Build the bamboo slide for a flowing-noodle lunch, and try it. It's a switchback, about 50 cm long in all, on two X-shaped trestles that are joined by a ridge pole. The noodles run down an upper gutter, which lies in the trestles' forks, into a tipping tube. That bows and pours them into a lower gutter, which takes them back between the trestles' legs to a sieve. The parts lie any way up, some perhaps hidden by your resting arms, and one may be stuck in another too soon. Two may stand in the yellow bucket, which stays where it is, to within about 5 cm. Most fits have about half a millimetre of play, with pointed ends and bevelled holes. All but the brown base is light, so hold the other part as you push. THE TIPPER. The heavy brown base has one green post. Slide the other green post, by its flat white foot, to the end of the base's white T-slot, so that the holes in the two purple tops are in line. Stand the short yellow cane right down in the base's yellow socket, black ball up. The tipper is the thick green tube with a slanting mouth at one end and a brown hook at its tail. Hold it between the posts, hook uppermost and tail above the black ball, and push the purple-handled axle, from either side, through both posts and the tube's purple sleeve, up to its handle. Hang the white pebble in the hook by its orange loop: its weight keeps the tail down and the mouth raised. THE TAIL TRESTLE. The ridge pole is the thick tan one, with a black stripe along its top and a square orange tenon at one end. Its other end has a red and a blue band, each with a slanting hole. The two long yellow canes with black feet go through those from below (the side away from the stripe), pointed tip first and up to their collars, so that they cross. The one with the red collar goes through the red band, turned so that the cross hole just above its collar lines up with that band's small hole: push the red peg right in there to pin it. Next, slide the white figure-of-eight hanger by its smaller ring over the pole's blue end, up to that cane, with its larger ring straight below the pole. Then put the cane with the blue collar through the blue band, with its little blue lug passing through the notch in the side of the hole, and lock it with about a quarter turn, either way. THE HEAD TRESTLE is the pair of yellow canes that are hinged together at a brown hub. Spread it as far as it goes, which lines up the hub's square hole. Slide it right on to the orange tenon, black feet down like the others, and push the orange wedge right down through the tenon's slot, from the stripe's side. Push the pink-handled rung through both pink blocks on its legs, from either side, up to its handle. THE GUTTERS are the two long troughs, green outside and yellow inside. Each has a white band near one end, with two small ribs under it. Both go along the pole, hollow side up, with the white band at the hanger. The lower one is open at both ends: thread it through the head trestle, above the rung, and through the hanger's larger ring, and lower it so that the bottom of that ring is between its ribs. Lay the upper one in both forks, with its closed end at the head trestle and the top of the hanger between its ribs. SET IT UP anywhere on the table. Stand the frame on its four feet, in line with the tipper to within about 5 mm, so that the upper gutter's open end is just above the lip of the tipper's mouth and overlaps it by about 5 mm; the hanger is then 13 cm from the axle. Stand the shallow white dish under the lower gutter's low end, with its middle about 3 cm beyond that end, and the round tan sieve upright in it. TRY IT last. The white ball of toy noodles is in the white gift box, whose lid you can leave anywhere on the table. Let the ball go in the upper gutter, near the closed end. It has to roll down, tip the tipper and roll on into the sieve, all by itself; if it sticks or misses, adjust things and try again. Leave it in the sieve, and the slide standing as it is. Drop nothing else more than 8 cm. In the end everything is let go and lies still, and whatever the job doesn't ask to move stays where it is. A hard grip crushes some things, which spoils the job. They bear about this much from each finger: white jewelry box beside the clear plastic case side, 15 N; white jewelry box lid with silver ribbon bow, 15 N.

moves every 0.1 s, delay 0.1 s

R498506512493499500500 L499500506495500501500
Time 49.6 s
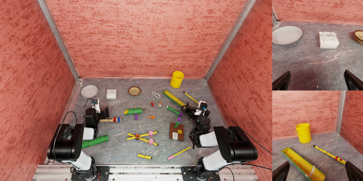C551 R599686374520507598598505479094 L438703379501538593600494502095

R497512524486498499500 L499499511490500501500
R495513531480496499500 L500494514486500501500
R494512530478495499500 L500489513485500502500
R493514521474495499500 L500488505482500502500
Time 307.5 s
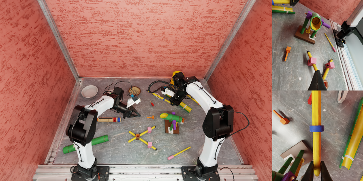C551 R561690378488599512562498579010 L507688352588542479502451413000

R452513518502483503491
R452514514502483503491
R452515511501483503491
R452515510501483503491
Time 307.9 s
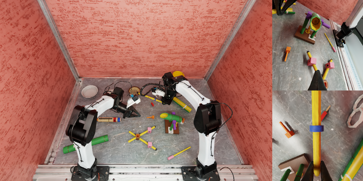C551 R548696383486599510548498588010 L507688352588542479502451413000

R451517509501483504491
R452519505501483503491
R456517503501485503491
R455517502501485503491
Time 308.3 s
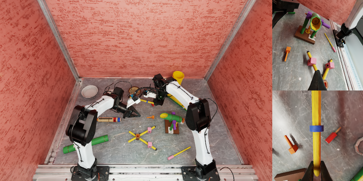C551 R535702385485599507534498594010 L507688352588542479502451413000

R457516502501486504491
R463513502501488504491
R468513499500489503491
R472510499500491503491
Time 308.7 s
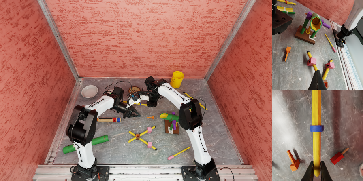C551 R523708385484598505521498598010 L507688352588541479502451413000

R475509499500492503491
R480507498500494503491
R482507497499494503491
R483506498500494503491
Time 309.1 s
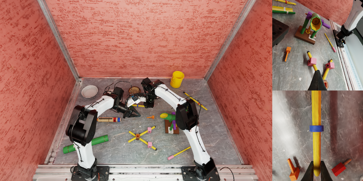C551 R519709385483598505516498599010 L507688352588541479502451413000

R482507498500494503491
R482508498499494503491
R481507498499495503491
R481507498499495503491
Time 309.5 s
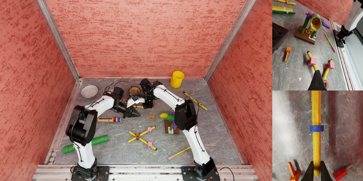C551 R517711384483598505513498599010 L507688352588541479502451413000

R485506497499495503491
R487504497499496503491
R489503498499497503491
R490503498499497502491
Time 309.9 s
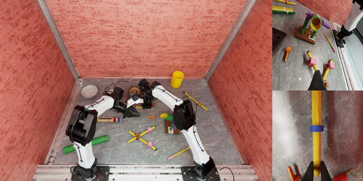C551 R515712384482598504511498599010 L507688352588541479502451413000

R490503498499497502491
R490503498499497502491
R492503497499498502491
R495502497
